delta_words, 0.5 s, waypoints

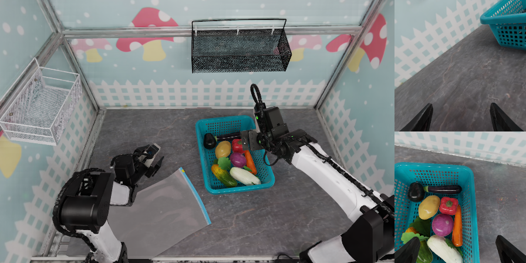R 211 661 510, -4 72 69, 99 -7 13, 93. L -179 798 528, 40 28 87, 77 40 -49, 71. Camera 887, 0 78 63, 100 0 0

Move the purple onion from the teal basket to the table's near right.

R left 53 up 9 near 7 tipnear 17 cw 1 tipleft 1 L right 54 up 19 away 5 tipaway 17 cw 21 tipleft 11 close 9
